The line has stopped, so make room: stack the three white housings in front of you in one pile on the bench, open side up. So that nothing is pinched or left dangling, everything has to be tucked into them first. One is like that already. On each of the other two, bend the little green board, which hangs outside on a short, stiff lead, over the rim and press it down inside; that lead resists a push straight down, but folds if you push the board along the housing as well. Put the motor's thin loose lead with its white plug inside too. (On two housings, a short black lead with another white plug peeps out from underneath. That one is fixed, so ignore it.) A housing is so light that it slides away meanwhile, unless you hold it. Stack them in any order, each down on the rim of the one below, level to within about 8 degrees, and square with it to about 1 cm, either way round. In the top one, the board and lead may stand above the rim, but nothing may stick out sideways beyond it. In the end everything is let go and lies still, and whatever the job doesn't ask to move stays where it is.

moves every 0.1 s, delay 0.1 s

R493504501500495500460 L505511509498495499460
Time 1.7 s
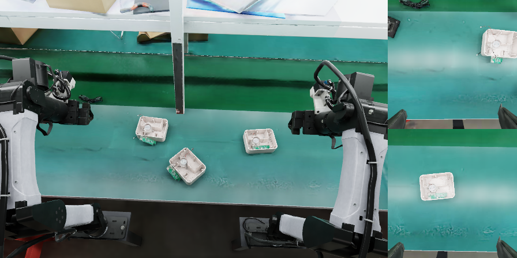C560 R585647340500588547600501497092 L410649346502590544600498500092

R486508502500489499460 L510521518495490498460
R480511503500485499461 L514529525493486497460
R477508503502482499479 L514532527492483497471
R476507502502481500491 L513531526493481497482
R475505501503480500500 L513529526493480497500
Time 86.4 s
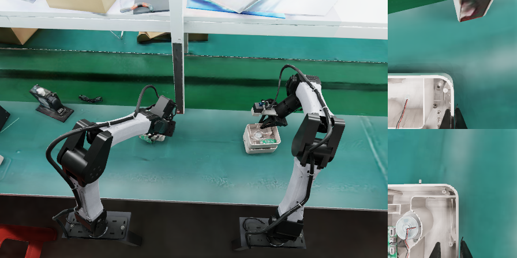C560 R571699370450586492492505600018 L472713375510589544597500477003

R501468507505500500500 L500490501
R500472506504500500500 L501488501
R500475506504500500500 L502487503
R500480505504500500500 L502486503
R500487504 L502483503
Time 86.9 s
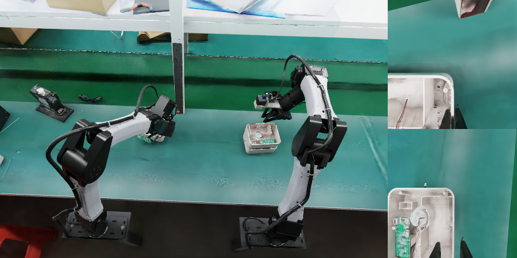C560 R571690371450587494492502600018 L472713374509590543597501476003

R500491503 L502480504503499498498
R499491502 L503477505503499498498
R499492502 L503474506504499498498
R500492502 L504473507505499497498
R500492502 L505473509506499496498
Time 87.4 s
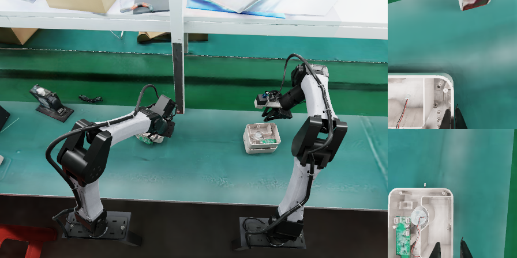C560 R571690371451587495492502600018 L471713373508591540597502476003

R499492503 L506473510506499496498
R499494502 L506473510506499496498
R499497501 L506473510506499496498
L506474510506499496498
L505474509506499496498
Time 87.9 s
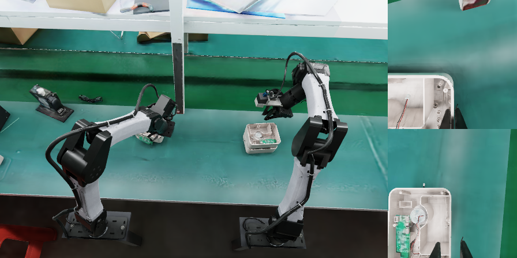C560 R571688372451587496492500600018 L471712373508591540597502476003

L505476508506499496498
L503482505505499497498
L502490503
L501497501
hold
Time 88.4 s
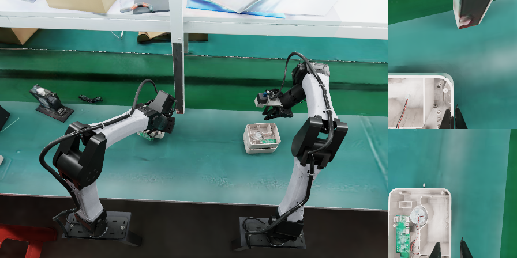C560 R571688372450587496492500600018 L472706375510589544597500477003

hold
L512501491500507500498
L523502480500514501498
L523502479500515500498
L528505470499520501498
L527510465498522502498
L523512467497519503498
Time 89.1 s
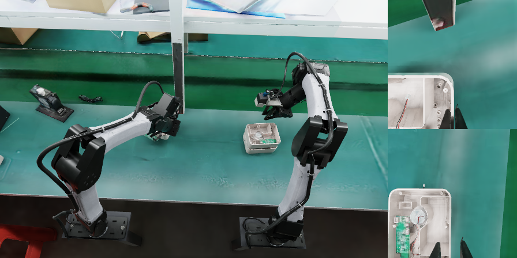C560 R571688372450587496492500600018 L480704371517588545594499466003

L525512466497520502498
L526511465498522502498
L522511468498519502498
L524511466498521502498
L526511464498522502498
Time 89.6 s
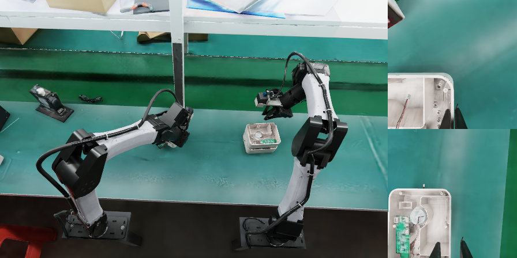C560 R571688372450587496492500600018 L490705361526588540584500445003

L522511468498520502498
L524510466498521502498
L525511464498522502498
L521511468498520502498
L524511466498521502498
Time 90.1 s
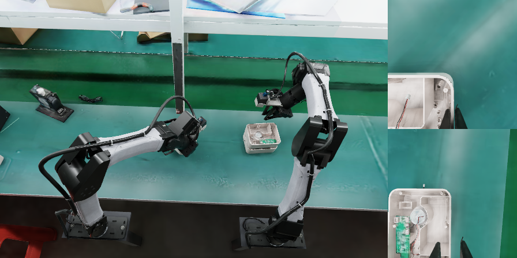C560 R571688372450587496492500600018 L502705349535588532568500426003

L526512465498522502498
L523512469498520502498
L526513467498521502498
L526513469498521502498
L526513471498520502498
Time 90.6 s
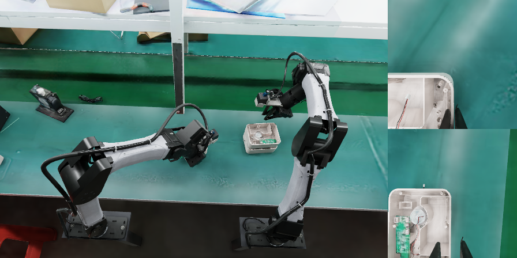C560 R571688372450587496492500600018 L511705339541588525550501414003

L523516473498519502498
L518519476497516503498
L516520479497515503498
L515519481497513503498
L511517484498511503498
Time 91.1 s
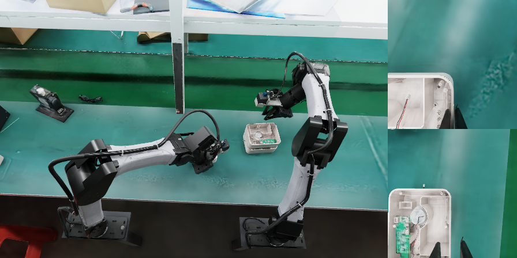C560 R571688372450587496492500600018 L518705333545587518536501407003

L507519487498508503498
L504522489497507503498
L503525491497505503498
L503524491497505503498
L501525491497505504498
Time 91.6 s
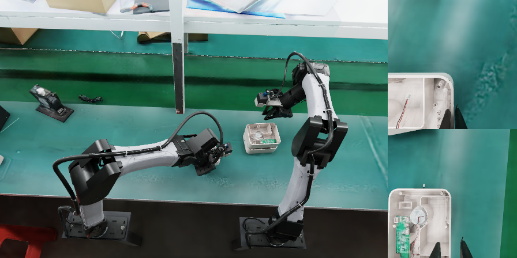C560 R571688372450587496492500600018 L520706332546587517532501405003

L500527490497505504498
L500527490497505504498
L498525489497505504498
L497525488496504504498
L497525488496504504498
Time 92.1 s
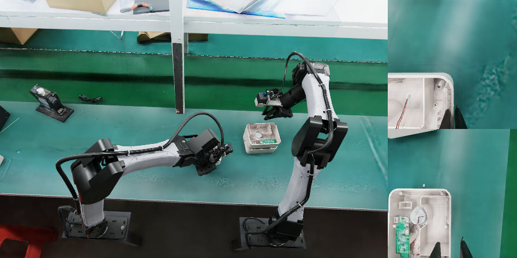C560 R571688372450587496492500600018 L521707332547587517532501405003

L496525488496504505498
L495525487496504505498
L495523489496504505498
L497515493498503503498
L499505497
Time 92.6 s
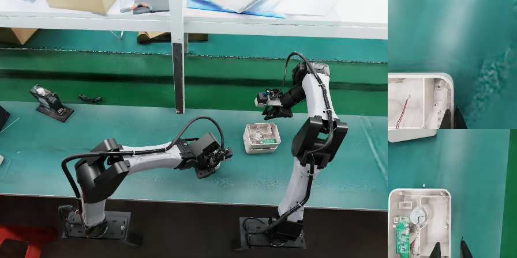C560 R571688372450587496492500600018 L520713330544589513529500404003

L499503498
L499503498
L499502498
L499502498
L499502498
L500502498
L500501498
L500501499
hold
L500501499
L500501499
L499501499
L500501499
L500501499499500500516
L500501499499500500516
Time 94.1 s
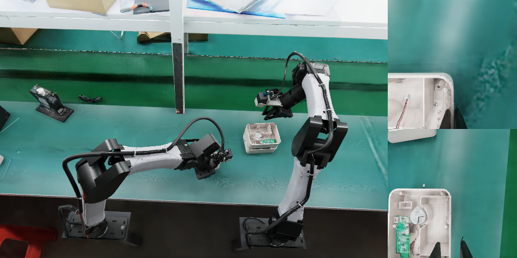C560 R571688372450587496492500600018 L520713329544589513528500404007

L500500500499500500511
L499499503
L499498504
L499498505
L499498505
L499498504
L499498504
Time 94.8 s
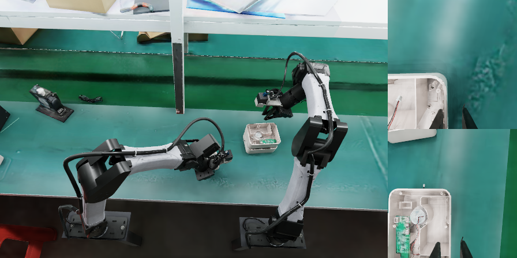C560 R571688372450587496492500600018 L521714328544589511527498404017

L500498503
R491501494500508500500 L500487502
R482501489500516500500 L500477501
R474501481497523501500 L498470503497495494511
R467503477494525503500 L496464506495490487511
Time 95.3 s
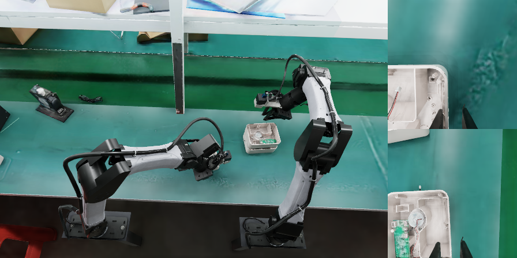C560 R568687370452587507504494600018 L518713328540591510528498404023

R465508476492527504500 L487463505490486483506
R466512476491529504500 L479468503487483482500
R468513476490530504500 L476477499484483482500
R470513476490530503500 L476483496483483482500
R472516477491531502500 L475485496482484482500
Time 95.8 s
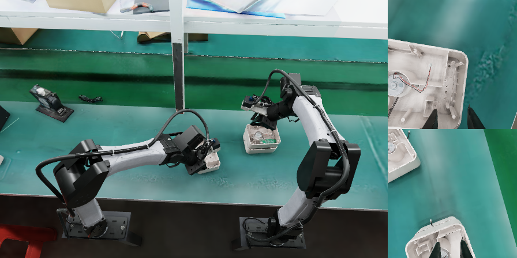C560 R554686363453585523534494594018 L510706331554583510545481413028

R474519477491531501500 L474485496481484482500
R475521477490531501500 L475486497482484482500
R478522478490532500500 L477487497482484481500
R479524479491533500500 L477490498482485481500
R480525480492533499500 L476493499481485482500
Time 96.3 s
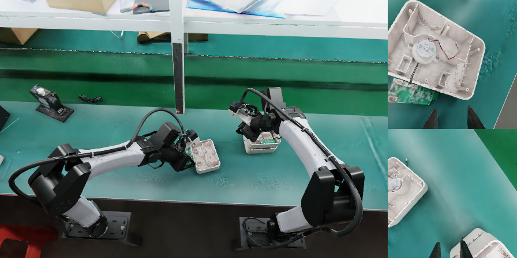C560 R542688357458584534560497580018 L500705333566574509556458429028

R481526480492534499500 L479497501481485482500
R483526482493534498500 L482499502482485482500
R486526484494533498500 L488501502482487483500
R490523487496531498500 L492501501483489485500
R495521490497527497500 L496502500485491487500
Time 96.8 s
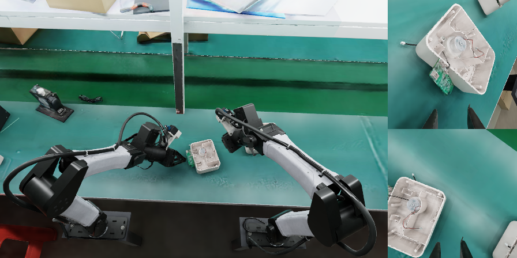C560 R528694349470586542584503554018 L492706338579560513558434452028

R501517494498520497500 L496505496487494491500
R502515496499517497500 L498506496488495493500
R501516496499515497500 L500504498489495493500
R498516495499513497500 L501504499490495493500
R499517495499512496500 L500505498490495494500
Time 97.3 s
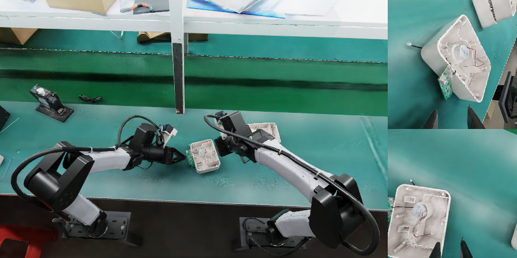C560 R525695347477586546592504538018 L492708339583554514555425463028

R500518495499511496500 L499505498491496495500
R500519495499511495500 L499505498491496495500
R500520495499510495500 L499504499492496495500
R502520497498508495500 L498503497493497496500
R505520499498506495500 L498502496494498497500
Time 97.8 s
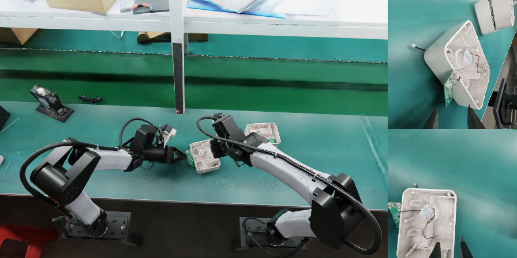C560 R523695346480585548595505530018 L493709340584552516554421470028

R506520500498505494500 L498501496496499497500
R506519499498503494500 L498501496496500498500
R505519499498502494500 L497502496496500498500
R505519499498502494500 L498501496497501498500
R504516498498502495500 L498501496497501499500
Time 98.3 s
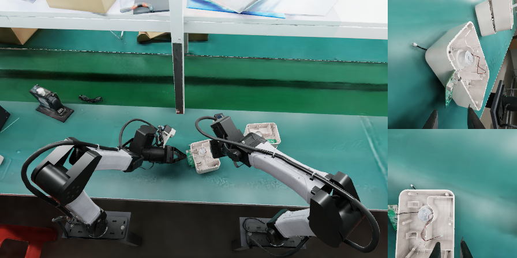C560 R523697346484586548596503527018 L492710340585551515553419474028

R503510499499501497500 L499500497
R502504500
hold
hold
hold
